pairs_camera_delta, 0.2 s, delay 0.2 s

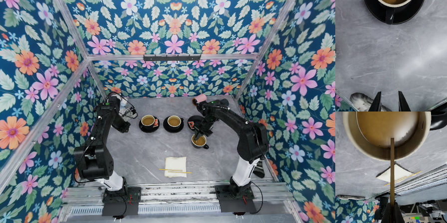R 172 163 816, -38 80 46, 63 59 -50, 5. L -254 109 820, 12 50 86, 81 46 -38, 21. Camera 876, 0 -64 -77

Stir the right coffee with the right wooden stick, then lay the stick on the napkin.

R: position x=+1 y=-28 z=+18 rotation rx=-0.2 ry=-0.7 rz=+0.1 grip=-5 | L: position x=+0 y=+0 z=+0 rotation rx=+0.1 ry=+0.0 rz=+0.0 grip=+1
